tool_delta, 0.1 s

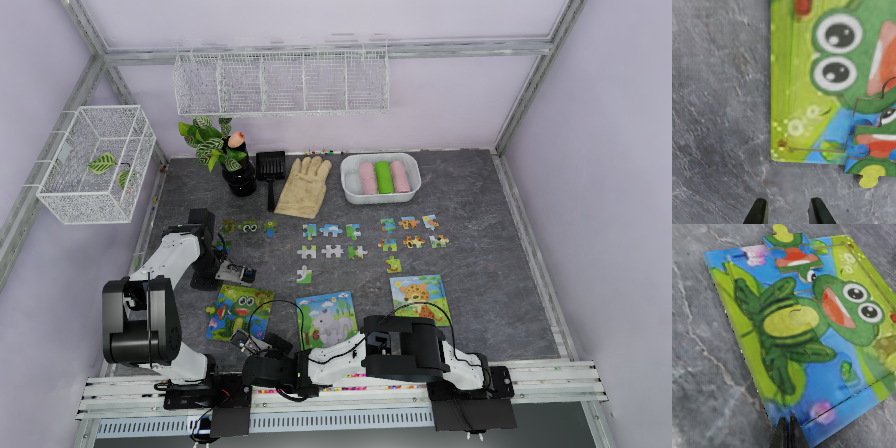R -200 952 245, -58 60 56, 55 -22 81, 0. L -312 916 397, -1 100 3, -12 3 -99, 23. Camera 970, 0 85 53, 100 0 0

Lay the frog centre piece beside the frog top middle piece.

R497500500500498499500 L519523502502501501501
